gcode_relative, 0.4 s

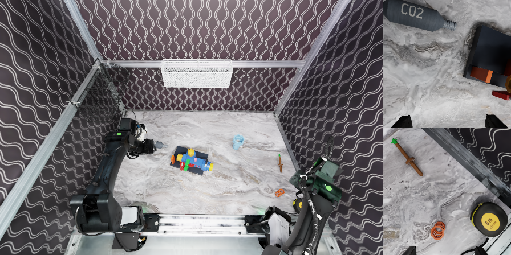R 135 -425 195, 35 -37 -86, -73 -68 0, 48. L 299 271 188, 35 -24 -91, 1 -97 26, 65. Camera -104 45 890, 62 1 -79, 1 -100 0

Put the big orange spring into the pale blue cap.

T1 G91 G1 X-8.9 Y11.0 Z-36.7 A3.0 B3.1 C-0.9 S50.0
T2 G91 G1 X0.0 Y0.0 Z0.0 A0.0 B0.0 C0.0 S65.3
